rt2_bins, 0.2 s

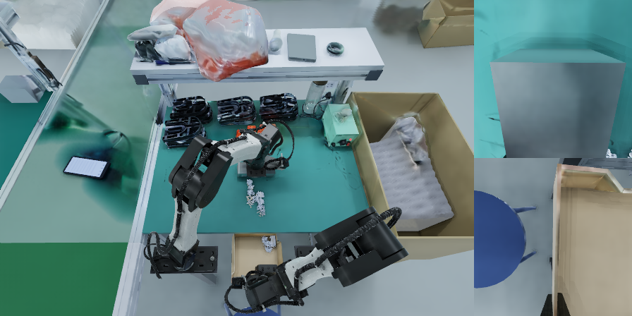R -62 -6 -58, 7 32 -94, 100 1 8, 2. L 318 -9 25, 19 -4 -98, -98 -1 -19, 45. Camera -119 50 844, 51 1 -86, 0 -100 -2

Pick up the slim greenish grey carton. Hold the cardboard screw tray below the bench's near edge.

0 128 128 128 128 128 128 255 106 129 127 127 127 129 145
